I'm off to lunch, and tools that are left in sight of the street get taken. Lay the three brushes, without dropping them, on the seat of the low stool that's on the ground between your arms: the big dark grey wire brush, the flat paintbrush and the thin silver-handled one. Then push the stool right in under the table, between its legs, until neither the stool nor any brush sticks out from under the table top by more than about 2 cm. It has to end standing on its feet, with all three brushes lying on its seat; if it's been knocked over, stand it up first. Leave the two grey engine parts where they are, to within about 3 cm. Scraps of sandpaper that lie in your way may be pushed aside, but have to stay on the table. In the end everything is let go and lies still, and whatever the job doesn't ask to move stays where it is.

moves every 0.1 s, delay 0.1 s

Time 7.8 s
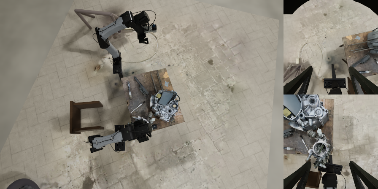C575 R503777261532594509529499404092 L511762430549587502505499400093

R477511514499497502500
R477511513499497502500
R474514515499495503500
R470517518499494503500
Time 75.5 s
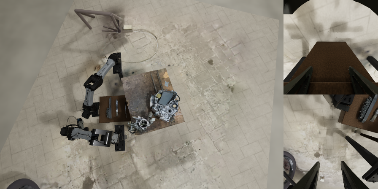C575 R387825255501600500596499529052 L392890310511599502495499600091

L542498498501496491500
L541498499501496491500
L538498500501496491500
L535498501501496492500
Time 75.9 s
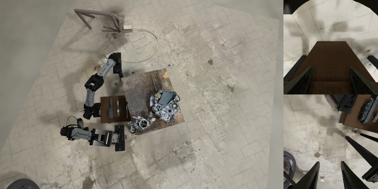C575 R387825255501600500596499529052 L395890309512599502493499600091

L533498502501497492500
L532498502502497492500
L531498502502497492500
L531498502501497492500
L531498502501497492500
L531498502501497492500
L538498498502496491500
L544498495502495490500
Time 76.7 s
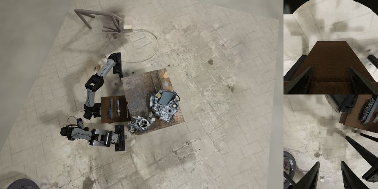C575 R387825255501600500596499529052 L396890309513599502493499600091

L554498488502493489500
L560501483501492489500
L567503484501491487500
L572505488502491486500
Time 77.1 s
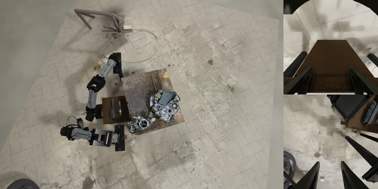C575 R387825255501600500596499529052 L403888304515599503488499599091

L576506494503492485500
L578507499504493484500
L579508505505494484500
L579508508505495484500
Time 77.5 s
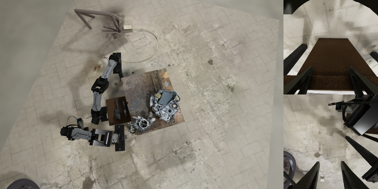C575 R387825255501600500596499529052 L416887299520598504480500598092

L578508512506496484500
L578508517507497484500
L577508522507498484500
L577506524507499484500
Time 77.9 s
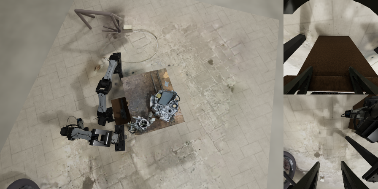C575 R387825255501600500596499529052 L432889299526596506476501597092

L576502525507499484500
L575496521506500484500
L572491519504500485500
L570487518503500486500
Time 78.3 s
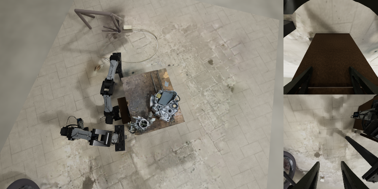C575 R387825255501600500596499529052 L448894305535593511476498597092

L566483516503501487500
L561480513502501488500
L555479511502501489500
L542479507501501490500
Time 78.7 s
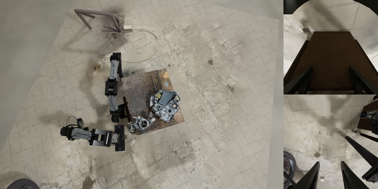C575 R387825255501600500596499529052 L461895309540591513476497597092

L538478505501501491500
L535478504500500492500
L535478503499500493500
L536478503499500493500
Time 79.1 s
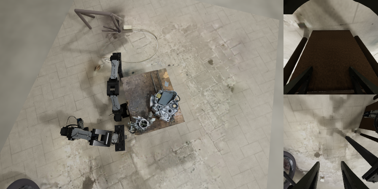C575 R387825255501600500596499529052 L466895311542590514477496597092

L535478504500499493500
L534478504500499493500
L533478503499499494500
L532478503499499494500
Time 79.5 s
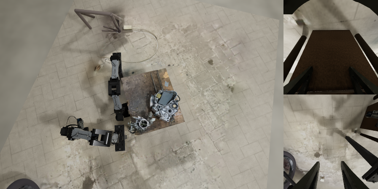C575 R387825255501600500596499529052 L470895312543589514478496597092

L530478502499499494500
L527478501499499494500
L525479501499499494500
L523479500499499494500
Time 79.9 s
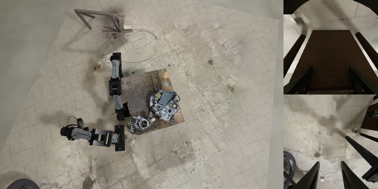C575 R387825255501600500596499529052 L472895313543589514478496597092

L523479500499499493500
L523479500499499494500
L521480499499499494500
L518481498499499494500
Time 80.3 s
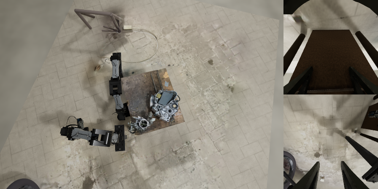C575 R387825255501600500596499529052 L473895314543589514478495598092

L515483496498499494500
L510488496498499495500
L505494498499499497500
L501498500
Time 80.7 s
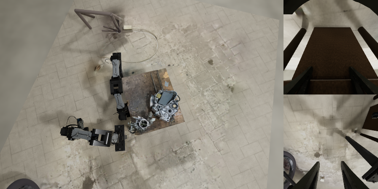C575 R387825255501600500596499529052 L477891313546588513477498597092

hold
hold
hold
hold
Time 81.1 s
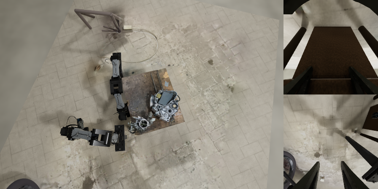C575 R387825255501600500596499529052 L478890313547587513477498597092

L485498496
L470497492
L458496488
L446487480497500503500
L435479478497500506500
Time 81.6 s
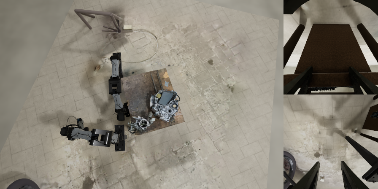C575 R387825255501600500596499529052 L475887313552584516476497597092

L439465481497500507500
L448451481494499508500
L461464483493498508500
L472484486494498509500
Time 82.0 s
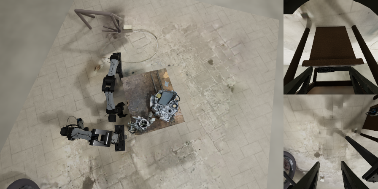C575 R387825255501600500596499529052 L462873309555582515478497598092

L477505495498499509500
L477514503502500509500
L477515504503500509500
L477515504503500509500
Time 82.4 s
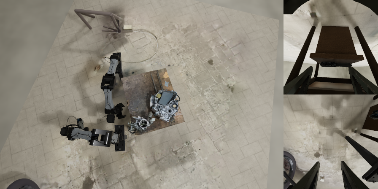C575 R387825255501600500596499529052 L461868306554583511477502597092

L480514502502500509500
L483515502502500508500
L487514504503500506500
L492512505503500504500
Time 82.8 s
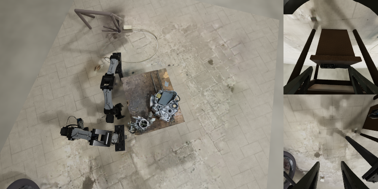C575 R387825255501600500596499529052 L458869305550586511477501597092

L497509505502500502500
L499505503
L500502502
L501501502
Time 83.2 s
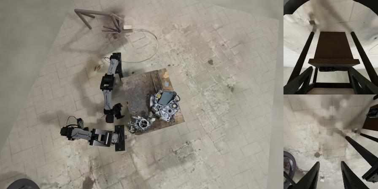C575 R387825255501600500596499529052 L456871306548587513476499597092

L501501502
L501501502
L501501502
L501501502
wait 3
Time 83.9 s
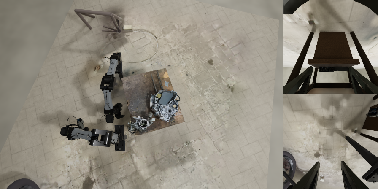C575 R387825255501600500596499529052 L456871307548587513476498597092

hold
hold
hold
hold
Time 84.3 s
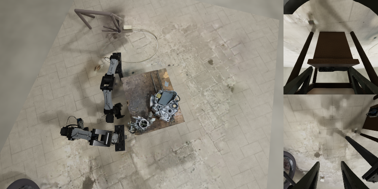C575 R387825255501600500596499529052 L456871307548587513476498597092

hold
hold
hold
hold
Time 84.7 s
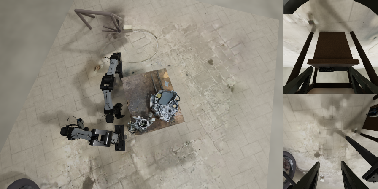C575 R387825255501600500596499529052 L456871307548587513476498597092

hold
hold
hold
hold
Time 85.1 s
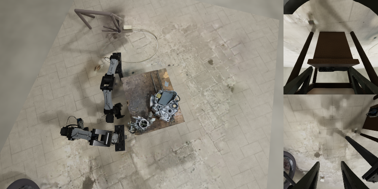C575 R387825255501600500596499529052 L456871307548587513476498597092

done
